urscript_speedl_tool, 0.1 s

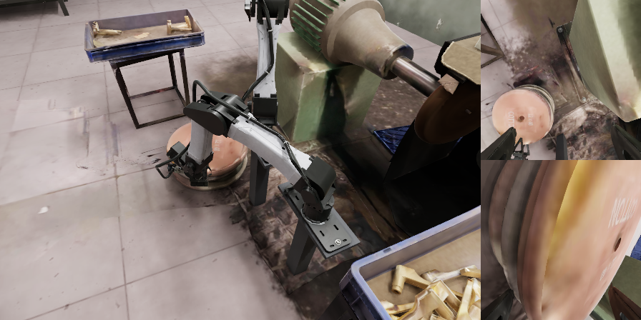R -149 822 733, 5 72 69, 1 -70 72, 92. L 85 384 1080, 1 94 34, 100 0 -5, 92. Camera 952, 0 73 69, 100 0 0

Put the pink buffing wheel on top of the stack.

speedl(in_tool([0.003, -0.029, -0.060, 0.01, 0.02, 0.03]), a=5) # right
rq_move(0) # right
speedl(in_tool([0.000, 0.000, 0.000, 0.00, 0.00, 0.00]), a=5) # left
rq_move(0) # left
